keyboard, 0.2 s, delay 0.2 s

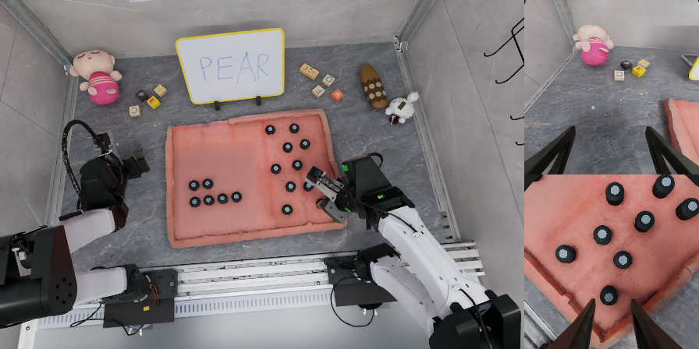R 174 773 176, -33 91 24, 59 1 81, 48. L -397 763 312, -19 48 86, 98 1 21, 93. Camera 827, 0 95 30, 100 0 0

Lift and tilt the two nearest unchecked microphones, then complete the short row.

-
